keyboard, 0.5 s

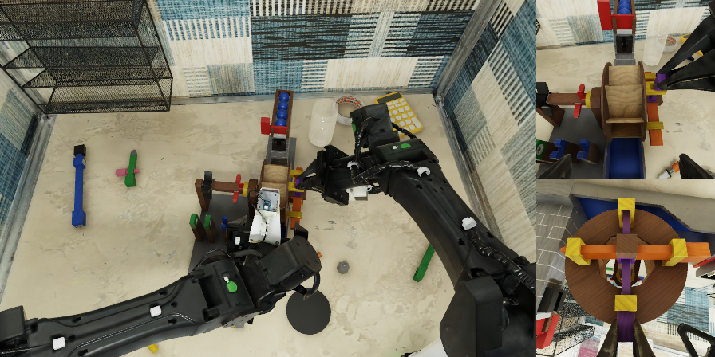R 63 645 351, -70 69 18, -11 15 -98, 13. L -3 641 260, 10 56 82, 99 0 -12, 94. Camera 827, -1 87 49, 100 1 0

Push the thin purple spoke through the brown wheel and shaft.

R> a14 r19 s5 i18 q1 j1 x13 L> a43 r14 s26
